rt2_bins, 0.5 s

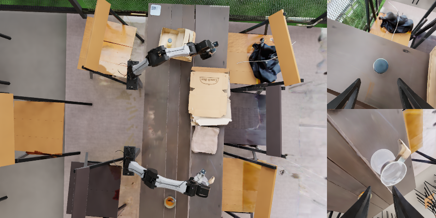R 473 -424 164, 24 -14 -96, 84 -47 28, 46. L 537 499 83, 59 21 -78, 33 -94 0, 78. Camera 228 8 1987, 0 3 -100, 100 4 0

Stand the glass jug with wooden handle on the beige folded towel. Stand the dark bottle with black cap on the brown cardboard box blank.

0 133 125 105 128 127 129 132 150 135 103 128 127 128 49
